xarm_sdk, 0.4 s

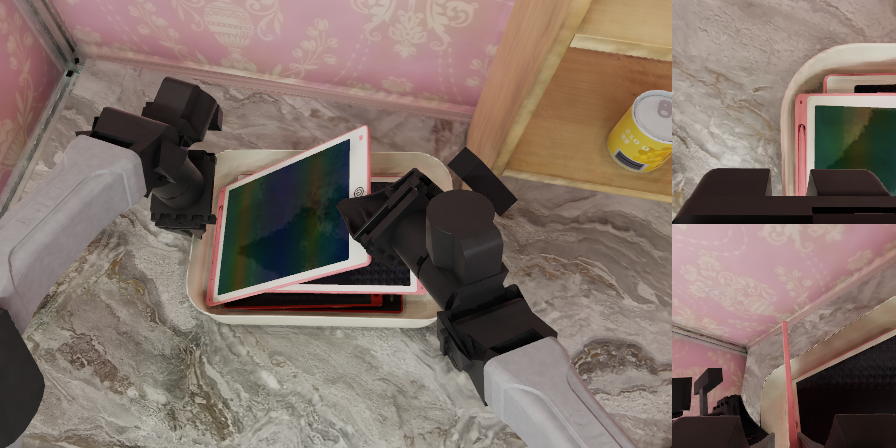R 457 32 180, 73 57 -38, 7 -61 -79, 19. L 439 242 65, 24 4 -97, 16 -99 0, 3. Camera 165 -6 775, 42 8 -91, 19 -98 1
right.set_servo_cartesian([457.3, 32.0, 180.1, -115.6, -29.1, -39.2])
right.set_gripper_position(218)
left.set_servo_cartesian([439.3, 242.3, 64.8, -179.8, -14.2, 8.9])
left.set_gripper_position(31)

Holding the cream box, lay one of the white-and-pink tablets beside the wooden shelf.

right.set_servo_cartesian([458.5, 44.4, 174.9, -115.8, -29.4, -38.2])
right.set_gripper_position(0)
left.set_servo_cartesian([438.2, 241.3, 65.9, -179.7, -14.0, 9.2])
left.set_gripper_position(0)
